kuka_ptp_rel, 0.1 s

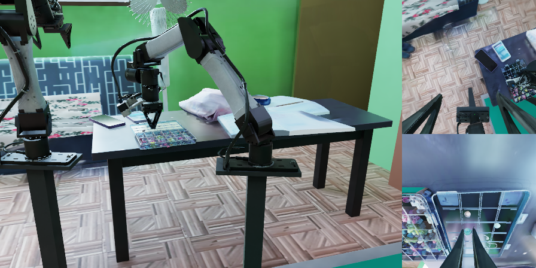R joints 52 133 110 -68 1 -61, 277 38 24, 0 -2 -100, 92 38 -1, 12. L joints 13 78 98 -85 7 11, 273 355 296, 45 -2 -89, 1 -100 3, 92. Camera -906 -213 393, 95 7 -32, 7 -100 0

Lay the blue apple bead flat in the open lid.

R: PTP_REL {A1 -0.01, A2 0.47, A3 0.02, A4 0.17, A5 0.00, A6 -0.02}
R: GRIP(8.8)
